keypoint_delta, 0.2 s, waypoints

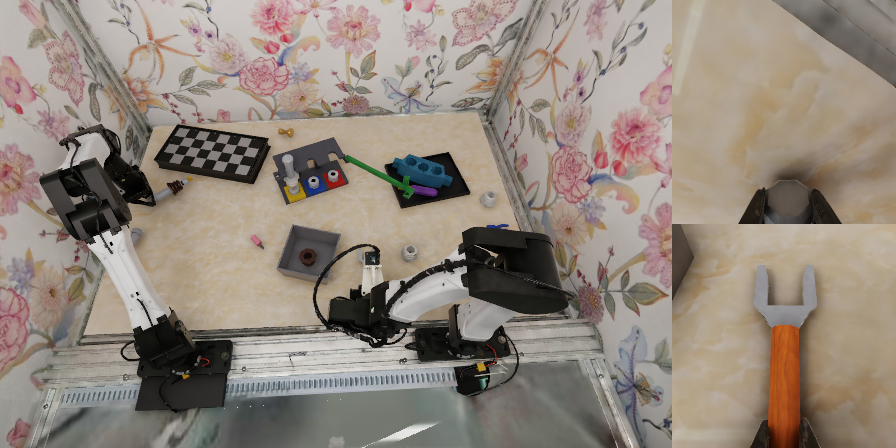R 60 820 325, -3 74 68, 100 2 2, 16. L -553 812 599, 9 99 7, -55 0 84, 27. Camera 834, -2 85 53, 100 3 0

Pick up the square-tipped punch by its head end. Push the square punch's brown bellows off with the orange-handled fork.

R498499500516503499484501499 L503476494509499488479500534
